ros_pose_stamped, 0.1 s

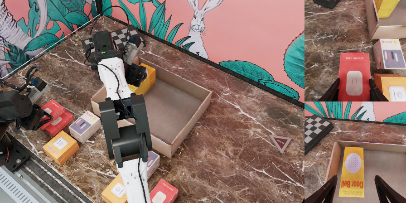R 439 103 123, 73 4 -69, 8 -100 2, 76. L 144 240 86, 66 -1 -75, -1 -100 0, 52. Camera -98 -377 813, 52 39 -76, 60 -80 0
right_pose: {position: {x: 0.4385, y: 0.1027, z: 0.1232}, orientation: {x: -0.917, y: -0.041, z: -0.396, w: 0.007}}
right_gripper: {position: 0.0759}
left_pose: {position: {x: 0.1443, y: 0.2404, z: 0.0860}, orientation: {x: 0.936, y: -0.007, z: 0.353, w: 0.003}}
left_gripper: {position: 0.0516}

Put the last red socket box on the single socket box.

right_pose: {position: {x: 0.4423, y: 0.1051, z: 0.1163}, orientation: {x: -0.918, y: -0.034, z: -0.395, w: 0.003}}
right_gripper: {position: 0.0824}
left_pose: {position: {x: 0.1506, y: 0.2381, z: 0.0797}, orientation: {x: 0.936, y: -0.010, z: 0.351, w: 0.007}}
left_gripper: {position: 0.0447}
